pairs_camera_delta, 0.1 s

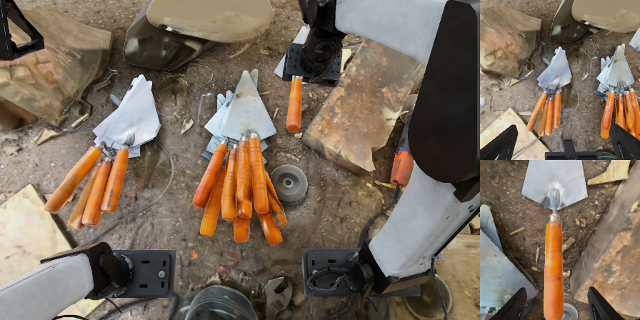R 147 -178 599, 4 15 99, 99 16 -6, 64. L -276 -131 295, 2 -17 99, 100 -1 -2, 95. Camera 667, 0 -29 -96

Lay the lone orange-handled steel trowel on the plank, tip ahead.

R: position x=-2 y=-10 z=+18 rotation rx=+2.7 ry=+0.4 rz=+0.9 grip=-1
